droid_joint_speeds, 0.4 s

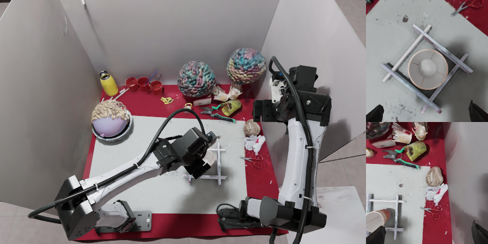R joints -14 78 100 -84 -5 -11, 281 -279 307, 48 -1 -88, -2 -100 0, 92. L joints -56 78 61 -44 0 0, 192 -48 149, 28 -41 -87, -82 -57 1, 91. Camera -96 5 931, 49 -1 -87, -3 -100 -1

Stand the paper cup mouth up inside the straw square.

[0.00, 0.00, 0.00, 0.00, 0.00, 0.00, 0.00, 0.01, 0.00, -0.01, 0.01, 0.01, 0.01, 0.00]
